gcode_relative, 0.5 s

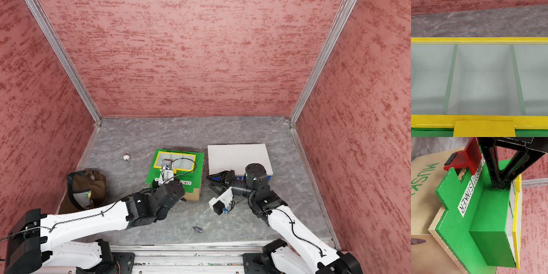R 235 -80 200, 35 89 -29, 29 19 94, 33. L 265 65 193, 90 -9 -43, -10 -99 -1, 9. Camera -117 -56 892, 63 0 -77, 0 -100 1

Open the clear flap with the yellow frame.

T1 G91 G1 X0.0 Y0.0 Z0.0 A0.0 B0.0 C0.0 S31.8
T2 G91 G1 X17.9 Y0.0 Z39.9 A0.9 B0.7 C-0.8 S9.8
